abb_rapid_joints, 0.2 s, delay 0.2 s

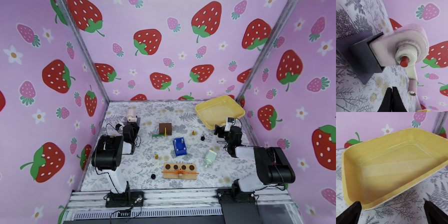R joints -1 87 25 39 3 6, 398 -321 105, 92 -7 -39, -11 -99 -8, 90. L joints -3 105 33 52 -1 -68, 447 292 85, 94 -1 -34, 31 -38 87, 0. Camera -128 76 911, 64 -2 -77, -3 -100 0
T_ROB_R: MoveAbsJ [-0.8,87.2,25.0,39.1,2.8,6.1], vmax, fine, tool0;
T_ROB_R: g_MoveTo 89.6;
T_ROB_L: MoveAbsJ [-2.6,104.6,32.8,52.2,-1.3,-67.6], vmax, fine, tool0;
T_ROB_L: g_MoveTo 0.0;

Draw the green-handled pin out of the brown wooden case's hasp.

T_ROB_L: MoveAbsJ [-2.2,101.4,27.8,55.3,-0.7,-61.6], vmax, fine, tool0;
